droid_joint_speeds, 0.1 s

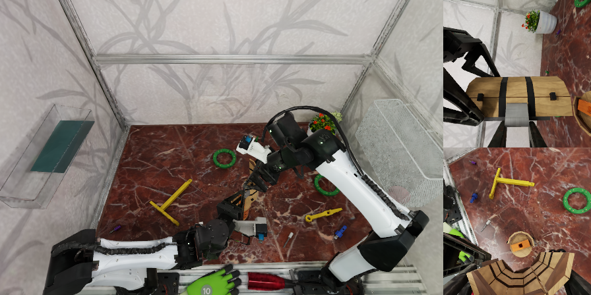R joints 37 90 103 -73 -20 -19, 252 -38 291, 16 56 -81, 90 -42 -12, 89. L joints -76 68 32 29 -46 76, 197 -4 249, 86 -51 -8, -15 -10 -98, 23. Camera -124 66 885, 63 -1 -78, -1 -100 1

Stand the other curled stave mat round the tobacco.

[-0.01, 0.03, 0.05, -0.03, 0.01, -0.01, 0.50, -0.02, -0.01, 0.01, -0.03, -0.04, 0.00, 1.00]
